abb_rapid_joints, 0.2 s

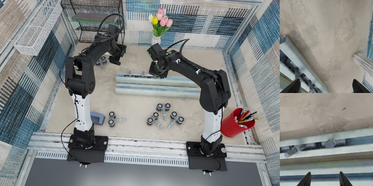R joints 38 114 97 -50 10 48, 390 -33 129, 40 10 -91, -16 -97 -18, 39. L joints -12 116 102 -49 9 -84, 482 175 143, 39 -25 -89, 85 -28 45, 73. Camera -191 41 877, 51 1 -86, 6 -100 2
T_ROB_R: MoveAbsJ [38.4,113.9,97.0,-49.9,10.5,47.9], vmax, fine, tool0;
T_ROB_R: g_MoveTo 39.2;
T_ROB_L: MoveAbsJ [-12.0,115.7,101.7,-48.8,9.2,-84.1], vmax, fine, tool0;
T_ROB_L: g_MoveTo 73.2;

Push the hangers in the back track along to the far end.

T_ROB_R: MoveAbsJ [44.9,114.9,97.6,-35.2,14.4,28.0], vmax, fine, tool0;
T_ROB_R: g_MoveTo 39.7;
T_ROB_L: MoveAbsJ [-9.3,126.2,110.9,-71.7,14.1,-99.4], vmax, fine, tool0;
T_ROB_L: g_MoveTo 74.0;
